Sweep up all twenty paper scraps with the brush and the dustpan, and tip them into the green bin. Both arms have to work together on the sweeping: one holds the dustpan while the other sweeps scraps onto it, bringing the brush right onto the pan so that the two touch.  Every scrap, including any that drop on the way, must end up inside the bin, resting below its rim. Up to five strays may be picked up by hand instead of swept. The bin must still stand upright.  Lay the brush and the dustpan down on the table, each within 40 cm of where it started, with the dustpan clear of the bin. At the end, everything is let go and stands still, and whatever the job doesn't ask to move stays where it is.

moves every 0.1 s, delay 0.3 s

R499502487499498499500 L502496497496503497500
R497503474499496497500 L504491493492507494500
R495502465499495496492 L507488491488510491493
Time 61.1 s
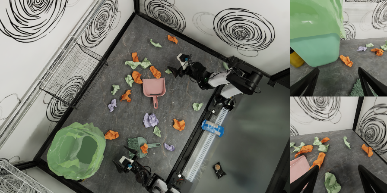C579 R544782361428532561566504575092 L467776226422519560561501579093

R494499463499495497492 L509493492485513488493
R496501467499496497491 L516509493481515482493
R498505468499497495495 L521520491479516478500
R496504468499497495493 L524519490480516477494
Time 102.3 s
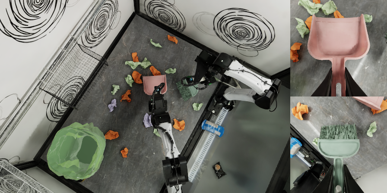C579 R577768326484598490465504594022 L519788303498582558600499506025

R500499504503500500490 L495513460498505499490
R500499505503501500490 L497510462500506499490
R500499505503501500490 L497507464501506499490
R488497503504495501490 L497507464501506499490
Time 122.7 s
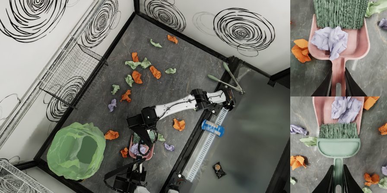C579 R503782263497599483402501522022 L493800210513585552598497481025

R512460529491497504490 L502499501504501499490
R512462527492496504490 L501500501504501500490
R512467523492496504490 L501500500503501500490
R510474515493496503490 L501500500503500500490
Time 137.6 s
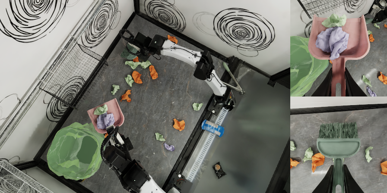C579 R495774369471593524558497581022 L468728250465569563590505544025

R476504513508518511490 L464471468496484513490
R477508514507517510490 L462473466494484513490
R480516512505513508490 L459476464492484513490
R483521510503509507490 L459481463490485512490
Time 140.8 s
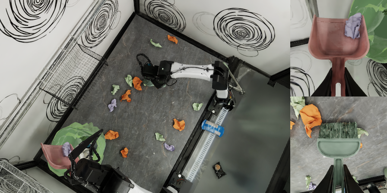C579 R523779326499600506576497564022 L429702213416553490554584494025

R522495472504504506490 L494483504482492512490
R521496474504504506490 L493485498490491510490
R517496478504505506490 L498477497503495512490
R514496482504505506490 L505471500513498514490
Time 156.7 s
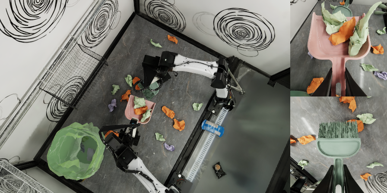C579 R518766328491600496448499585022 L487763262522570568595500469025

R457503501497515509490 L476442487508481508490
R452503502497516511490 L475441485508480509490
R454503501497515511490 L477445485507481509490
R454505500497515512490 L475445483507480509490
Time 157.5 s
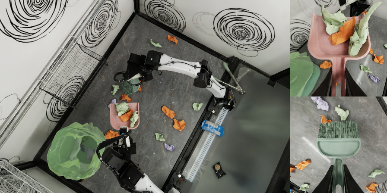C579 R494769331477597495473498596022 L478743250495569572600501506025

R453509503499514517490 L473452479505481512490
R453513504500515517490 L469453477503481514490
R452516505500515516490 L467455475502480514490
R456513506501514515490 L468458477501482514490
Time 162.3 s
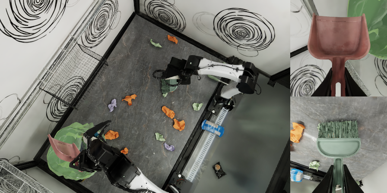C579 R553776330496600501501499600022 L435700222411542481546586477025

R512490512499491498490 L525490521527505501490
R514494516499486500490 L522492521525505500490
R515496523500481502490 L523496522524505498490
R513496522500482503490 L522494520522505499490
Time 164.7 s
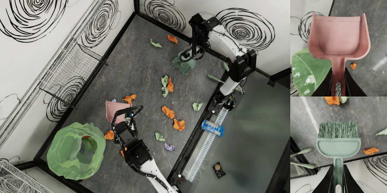C579 R571768370493599493431500573022 L472742256462586534591542495025

R501501496 L508504534507514496490
R501501496 L508506534507515495490
R501501496 L508504532507515496490
R501501497 L508502531507515496490
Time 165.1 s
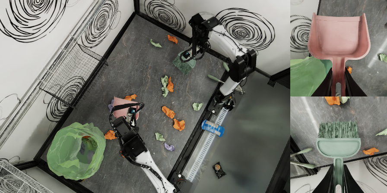C579 R571768370492599493431500572022 L476752262478591535594529483025

R501500497 L507504529507514497490
L506502526507513497490
L505499524507512498490
L504496523508510499490
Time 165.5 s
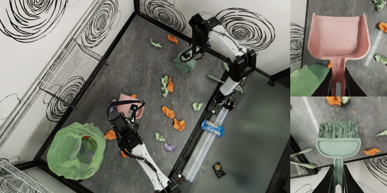C579 R572769370493599492431501572022 L478759267491593536594520473025

L502494521508509500490
L502493520507508501490
L501493519507507501490
R498499501502500500490 L499493515506505501490
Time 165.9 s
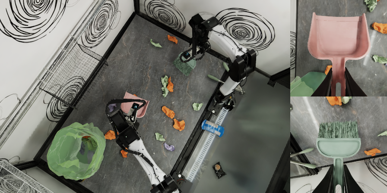C579 R572769369494599491431502572022 L481764270500593536593513465025

R497498503503500500490 L499493511506504502490
R498498503503501500490 L498491510506503502490
R499498504503501500490 L498490511506503503490
R500498505503502500490 L499490512506503503490
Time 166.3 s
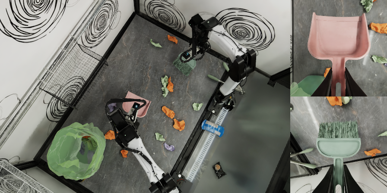C579 R571769369494599491431502572022 L482765271504593535591511461025

R500498505503501500490 L499490512506503503490
R500498505503501500490 L499490512506502503490
R500498505503501500490 L498490512506502503490
R500498504503502500490 L498490512506502503490
R500498504503502500490 L498490512506502503490
R500498504503501500490 L498490512506502503490
R500498504503501500490 L499490512506502503490
R500498504503501500490 L498490511506502503490
R500498504503501500490 L497491510505502503490
R501498504503501500490 L497491509505502503490
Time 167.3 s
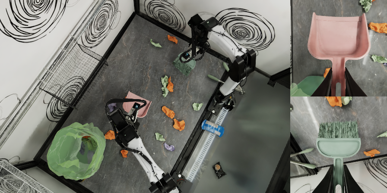C579 R571768369493599491430502571022 L482765271505593535591511460025

R501498503 L497491509505501503490
R501498502 L496491509505501503490
R501498502 L497491508505501502490
R501498501 L497491508505501502490
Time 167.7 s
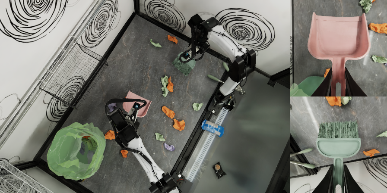C579 R571768369493599492430501571022 L482765271505593536591511460025

R501498501 L497491508505501502490
R501498501 L497491508504501503490
R501498501 L497492508504501503490
R501498501 L497492508504501503490
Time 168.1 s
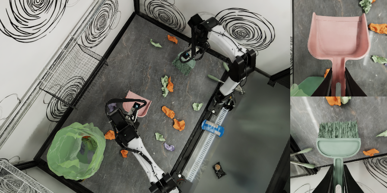C579 R571768370493600493430501571022 L482765272505593537591511460025

R501498501 L496492508504501503490
L496492508504501503490
L496492508504501503490
L496491507504501503490
R499497490501499501490 L501502504505506499490
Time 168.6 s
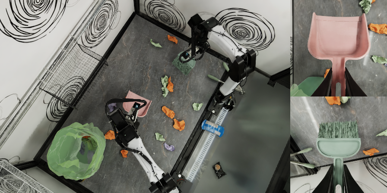C579 R571768370494600493430500572022 L482765272505593537591511460025

R497495481502497501490 L505514500506511496490
R494498474501495501490 L510526497506515492490
R493502472500495499490 L512532493506517489490
R494511478499496498490 L511530494508517488490
R496517482499497497490 L513533495509518487490
R498523489500499496490 L515537494507517487490
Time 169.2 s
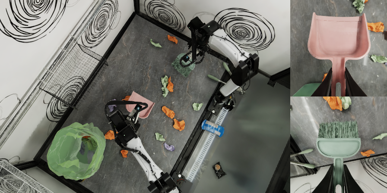C579 R569765365492600497427496569022 L484770271514592538587507451025

R498526494502500497490 L516538494506515487490
R497528496503501497490 L514538497504512491490
R497529497503501497490 L512538498503509494490
R492523493503501498490 L509538500500505498490
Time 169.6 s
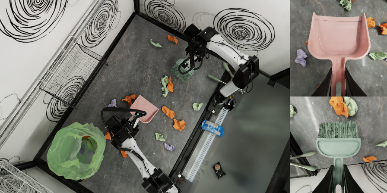C579 R567769359495600496424499566022 L487781268530587539579499439025

R487517489 L507539502499502500490
R481511482 L505535503498501501490
R478508477501502500490 L503532502497501502490
R475508474500503500490 L503523501497501502490
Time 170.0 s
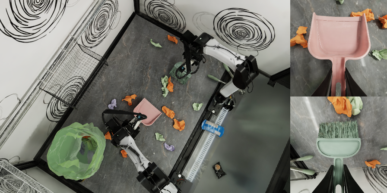C579 R565776356497600499424499565022 L489792266537585537575496434025

R474510473498504499490 L503515498497500502490
R474511473498504498490 L503510496497499501490
R474512473498504497490 L503508495497499500490
R472510472498504498490 L504507495496499500490
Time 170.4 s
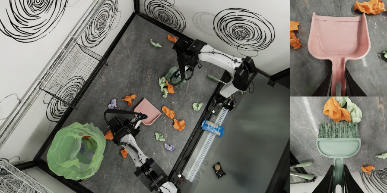C579 R557777348496600501423496563022 L489800268537586536574497433025

R471507473499504499490 L504507495496500500490
R471505472499505499490 L504507495496500500490
R471506472499505499490 L504507495496500500490
R473507471499505498490 L504507495496500500490
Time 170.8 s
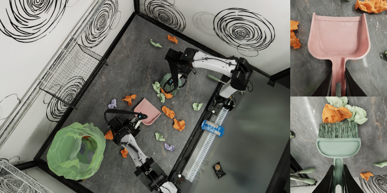C579 R549779340497600500422498563022 L489800268536586537574498433025

R474507471499504497490 L504507495496500500490
R475506472499504497490 L504507495496500500490
R476505472499504497490 L504506495496500500490
R478505473499504497490 L503506495497500500490
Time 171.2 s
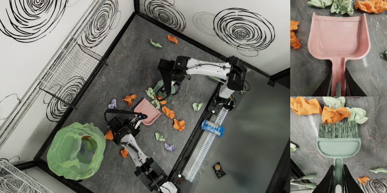C579 R539778328496600500423497564022 L489800268536586537574498433025

R478505474499503497490 L503506495497500500490
R473508471 L503506495497500500490
R469510468496500503490 L503506495497500500490
R466513465494499505490 L504506495
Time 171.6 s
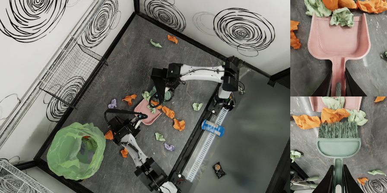C579 R533777321499600503425498566022 L489800268536586537574498433025

R463514463492497506490 L505505496
R466500472491496510490 L505503497
R470490480490495513490 L506502497499501498490
R477483487489494514490 L507501498500502497490
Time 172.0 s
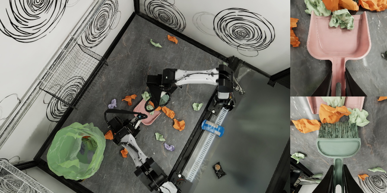C579 R531778317506599509428498569022 L489801267535587536575497434025

R483475493489494514490 L507500498500502497490
R490470500489494513490 L508498498501502496490
R498469506491495511490 L508497498502501495490
R511478513494496505490 L508497498502501495490
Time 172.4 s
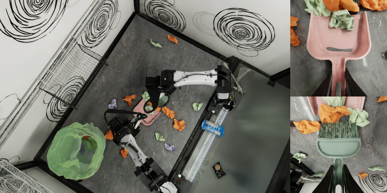C579 R530776317506599509428498569022 L488801267534587536575497434025

R519487516495496500490 L507496498502501495490
R519494512496496498490 L506496498502501496490
R518496509497496497490 L505495498502501496490
R517498507497497497490 L505495498502501496490
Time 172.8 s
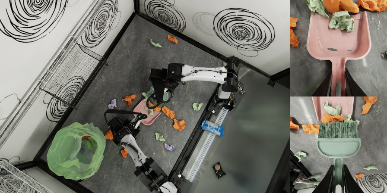C579 R530767319495600503427494568022 L489801267535586536575497434025

R516498507497497497490 L505495498502501496490
R515499506497497497490 L505495498502501496490
R514500505497498497490 L505494498502501496490
R511501502497498498490 L504494499502500496490
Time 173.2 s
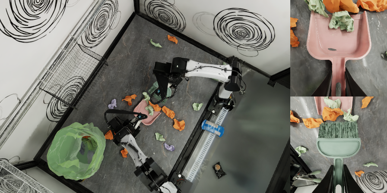C579 R534764323495600502426495567022 L489801267535586536575497434025

R506504499496498498490 L502496499501500497490
R503507497496498497490 L499497498501499498490
R500510495496498496490 L498498498500499499490
R500510496496498496490 L498498499
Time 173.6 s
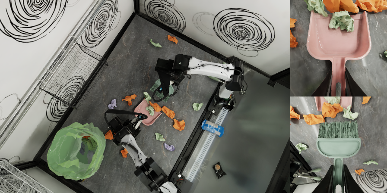C579 R536763325495600502426495567022 L490801267537586536575496434025

R500509497496499497490 L499498499
R500509498497499497490 L499498499
R499509498497499497490 L499498499
R500509498497499497490 L499498499
